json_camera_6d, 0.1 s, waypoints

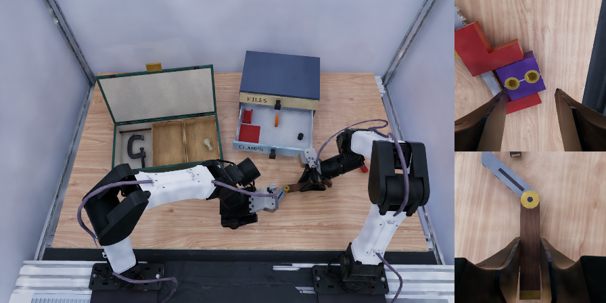R 233 105 1029, -81 40 43, -14 -84 52, 20. L 25 194 968, 38 55 74, -1 81 -59, 51. Camera 974, -1 -52 -85
{"right": {"position": [0.233, 0.105, 1.029], "rotation": [-0.573, -0.364, -0.735, -0.139, -0.840, 0.525], "gripper": 0.020}, "left": {"position": [0.025, 0.194, 0.968], "rotation": [0.925, -0.215, -0.314, -0.014, 0.806, -0.592], "gripper": 0.051}}

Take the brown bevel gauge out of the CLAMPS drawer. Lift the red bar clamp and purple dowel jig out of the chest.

{"right": {"position": [0.241, 0.109, 1.035], "rotation": [-0.623, -0.324, -0.712, -0.164, -0.836, 0.524], "gripper": 0.007}, "left": {"position": [0.025, 0.194, 0.968], "rotation": [0.926, -0.220, -0.305, -0.005, 0.804, -0.594], "gripper": 0.051}}
